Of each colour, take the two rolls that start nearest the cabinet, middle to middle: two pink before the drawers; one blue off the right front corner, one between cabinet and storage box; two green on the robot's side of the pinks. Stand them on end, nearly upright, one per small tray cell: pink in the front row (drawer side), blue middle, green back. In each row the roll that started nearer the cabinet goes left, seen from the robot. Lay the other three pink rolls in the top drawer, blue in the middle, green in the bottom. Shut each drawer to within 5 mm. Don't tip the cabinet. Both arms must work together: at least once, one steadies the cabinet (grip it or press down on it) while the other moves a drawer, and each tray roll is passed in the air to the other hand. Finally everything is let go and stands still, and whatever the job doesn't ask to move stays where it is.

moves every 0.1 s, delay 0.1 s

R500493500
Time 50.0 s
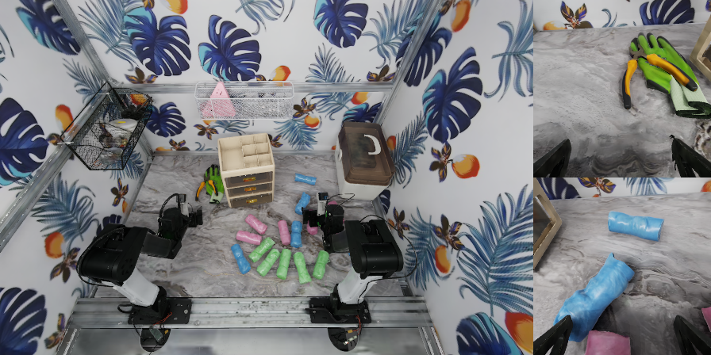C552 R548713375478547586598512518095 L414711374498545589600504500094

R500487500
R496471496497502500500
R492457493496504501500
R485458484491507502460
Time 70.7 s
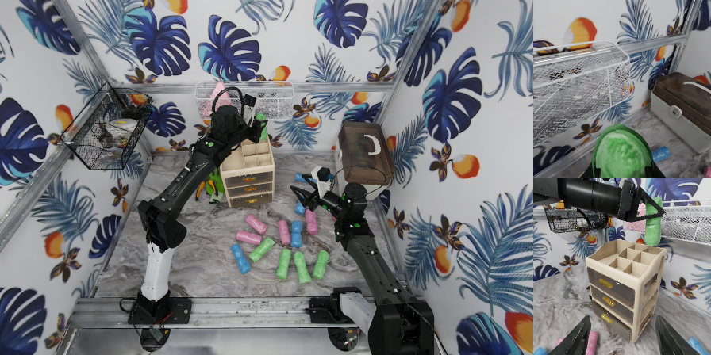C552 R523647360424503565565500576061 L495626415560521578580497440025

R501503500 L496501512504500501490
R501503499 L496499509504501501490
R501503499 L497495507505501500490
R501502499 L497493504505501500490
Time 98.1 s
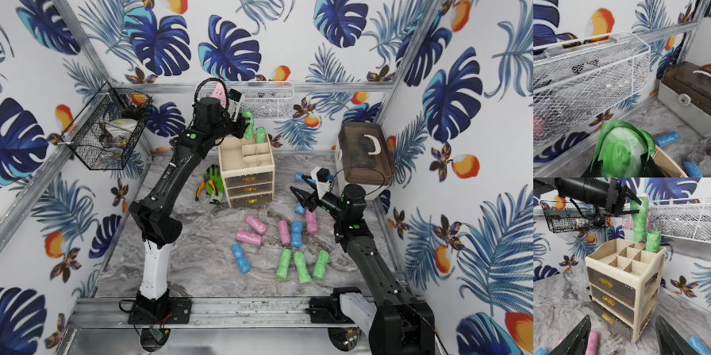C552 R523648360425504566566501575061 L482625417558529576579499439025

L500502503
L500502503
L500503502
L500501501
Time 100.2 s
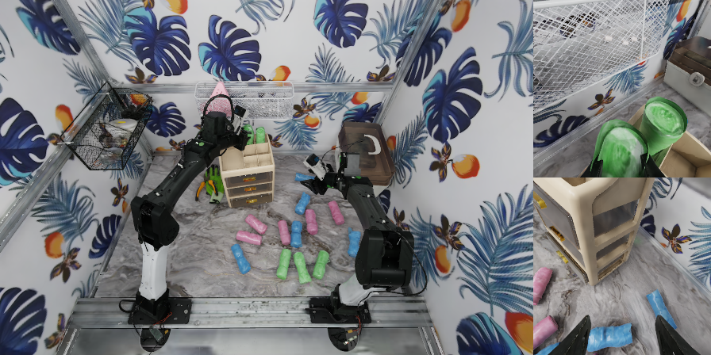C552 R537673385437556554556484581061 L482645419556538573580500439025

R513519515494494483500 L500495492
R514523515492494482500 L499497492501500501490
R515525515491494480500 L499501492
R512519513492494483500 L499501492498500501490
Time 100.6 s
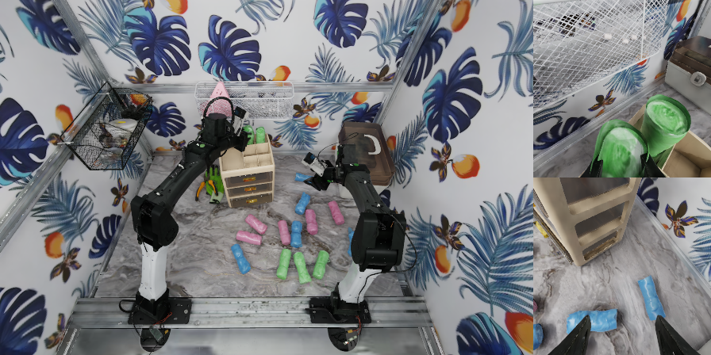C552 R542679394447569549550479584061 L482645420556536574579501439025

R514523513491494482500 L499501492
R515526513490494480500 L498501492
R511520512492494484500 L499501492
R510525512490494482500 L499501491
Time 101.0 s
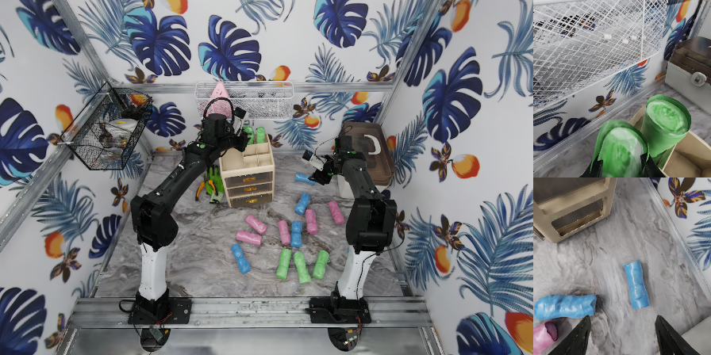C552 R547686402460580544544475586061 L482645420556536574579501439025

R510525510489494482500 L499501491
R509521511491494484500 L499501492
R508522505490494485500 L499501492
R507520500490495487500 L499501491
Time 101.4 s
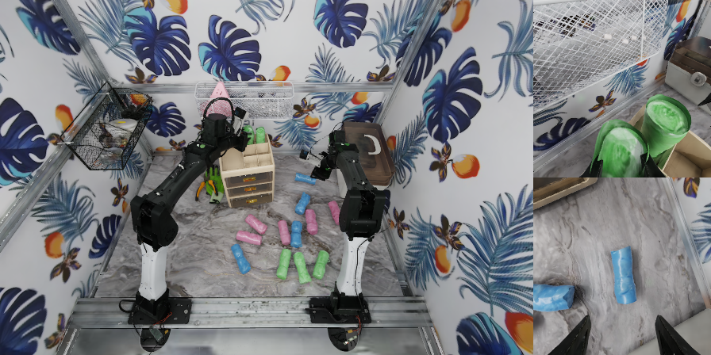C552 R551692408472588538538473589061 L482645420556536574579501439025

R505516501491495489500 L499501492
R502515499492495491500 L499501492
R501514497492495492500 L499501492
R500512495493496494500 L499501491
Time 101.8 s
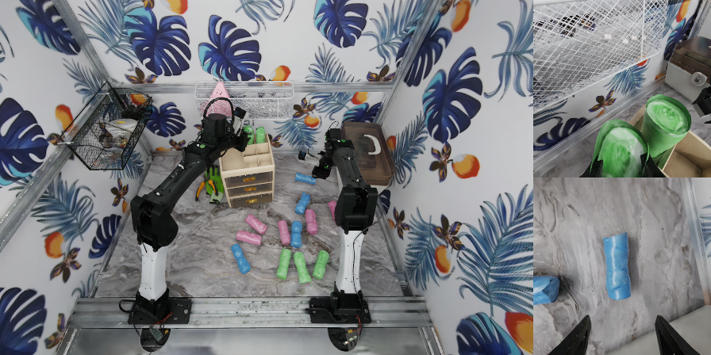C552 R554696412481592534534473590061 L482645420556536574579501439025

R499511495493496495500 L499501491
R498510495494496495500 L498501492
R498510497494496495500 L498501492
R497511496494496496500 L498501492
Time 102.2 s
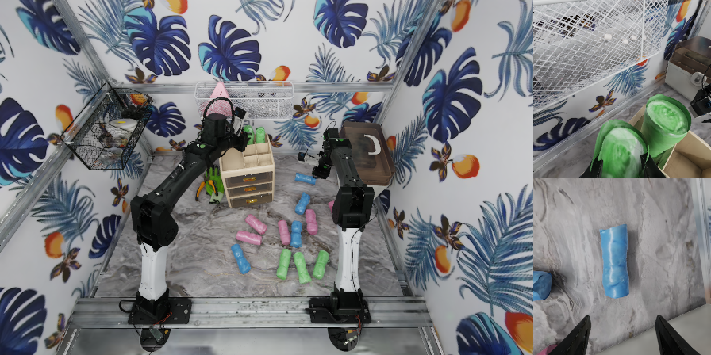C552 R555698413486594532532473591061 L482645420556536574579501439025

R496509495494496497500 L498501492
R496507492494496499500 L498501492
R495505491495496500500 L499501492
R494503491496496500500 L499501494
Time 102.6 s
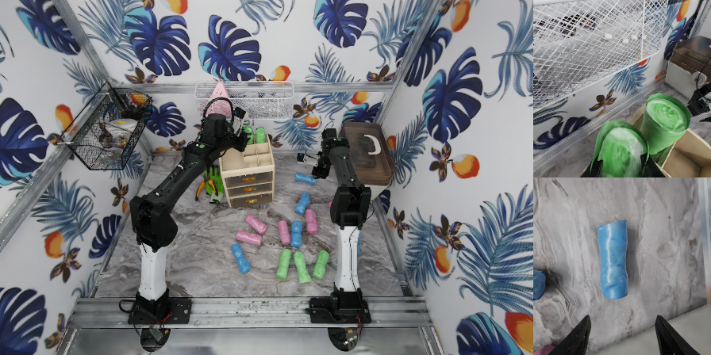C552 R555699414488594531530474592061 L481645419556537574580501440025

R494503492496496500500 L501502496
R494503492496497500500 L501501497
R494503492496497500500 L502501498
R494503492496497500500 L501501498
R494503492496497501500 L502501498
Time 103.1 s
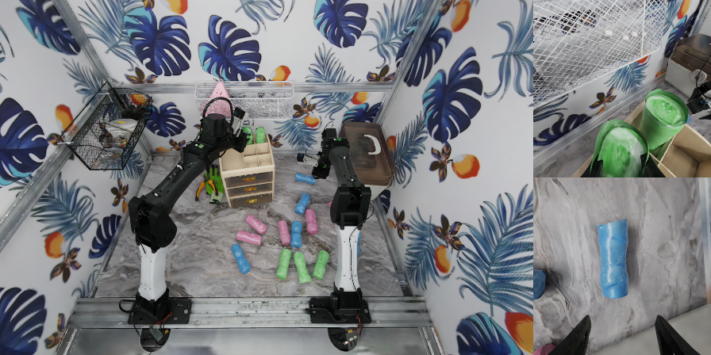C552 R555699414489594531530474592061 L481645418555538574580501440025

R494503492496497501500 L502501498
R495503493497497501500 L502501498
R495502494497497501500 L502501498
R495503494497497501500 L502501498
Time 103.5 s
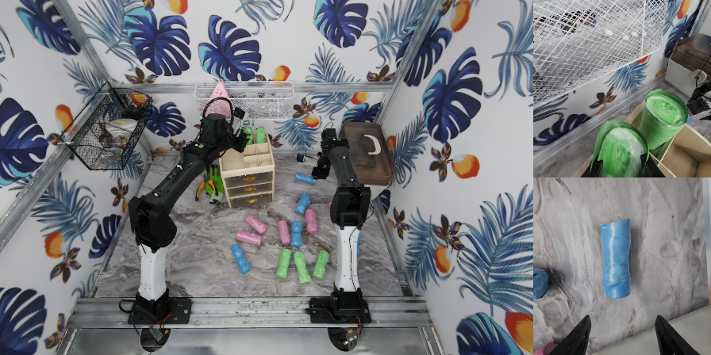C552 R555700413488595529529475592061 L481645418555538574580501440025

R495502494497497501500 L501500498
R495502494497497501500 L501500498
R495502495497497501500 L501500498
R495502495497497501500 L501501498
R495502496498498501500 L501501499
R495503496498498501500 L502501499
R495503496498498501500
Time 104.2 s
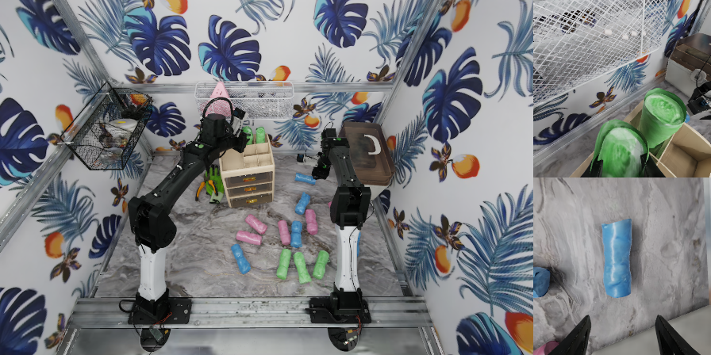C552 R555699413488595529529475592061 L481646418555538574580501440025

R495503496498498501500
R495504495497498501500
R495504495497498501500
R495503495497498501500
R496503496498498501500
R497503496498498501500
R497503496498498501500
R495510498 L500500500500500500518
R493516500 L500500500500500500518
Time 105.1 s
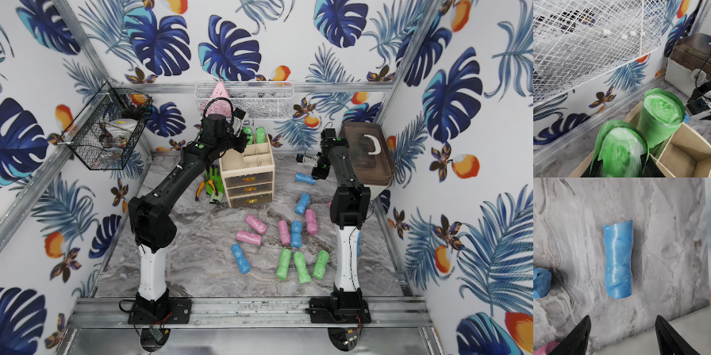C552 R555700413488595529529475593061 L481646418555538574580501440026

R490529503 L500500500500500500516
R487538507498499501500 L500498501
R488543509 L499497502
R491542510 L499497502
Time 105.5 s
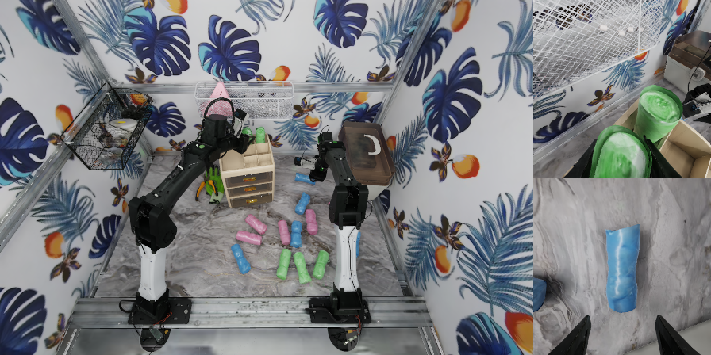C552 R552708414488595528527476593061 L481646417555540573580501439042

R495534510 L496494499
R498525510 L494491496
R499517508 L488484488
R499511507 L483475482
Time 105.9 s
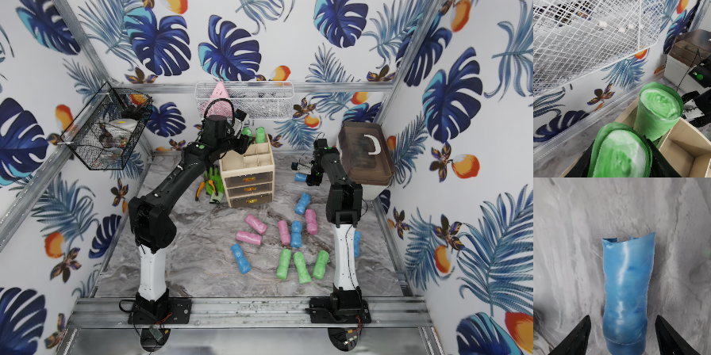C552 R551718416488596526527478594061 L481647416555541573580500439042

R499504506 L485474483
R499501505501501501491 L486473484503501499500
R499501503501501501491 L487481488
R499503501500501501495 L487490490
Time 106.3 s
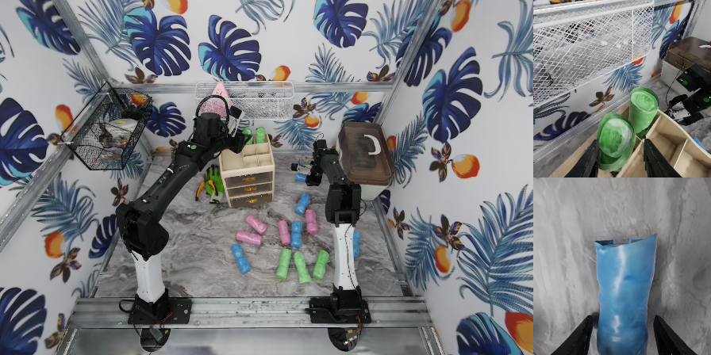C552 R551719418488595527527477593053 L478638410556537574579501439042

R499504500 L488493491
R499505498 L490494492
R499506497498501501492 L491493493
R499507497498501501492 L492492494
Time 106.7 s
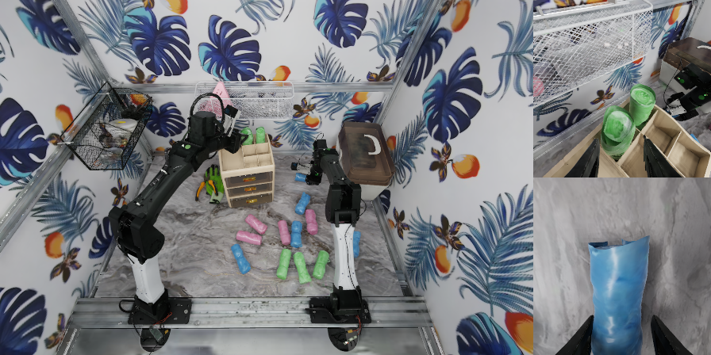C552 R551719418488595529527475593050 L476636408556539574580500439042

R499508497 L492492494
R499508497 L493493496
R499508497498501501494 L494494497
R499510496498501501494 L495495499
